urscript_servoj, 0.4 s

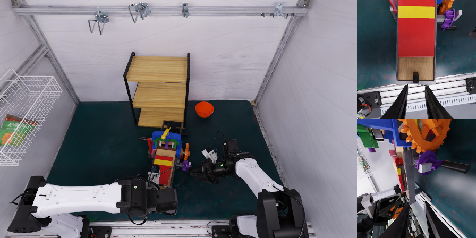R joints 5 74 39 -43 -61 18, 203 -139 121, 3 88 -48, -9 -48 -87, 30. L joints -84 88 74 -69 -24 -73, 102 22 151, 42 -7 -90, -16 -99 0, 33. Camera -139 -67 873, 66 0 -75, -1 -100 0
servoj([0.0894, 1.2973, 0.6845, -0.7488, -1.0561, 0.3154]) # right
rq_move(172) # right
servoj([-1.4587, 1.5340, 1.2931, -1.1980, -0.4174, -1.2774]) # left
rq_move(164) # left

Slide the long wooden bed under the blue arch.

rq_move(173) # right
servoj([-1.4530, 1.5356, 1.2851, -1.1904, -0.4084, -1.2702]) # left
rq_move(167) # left
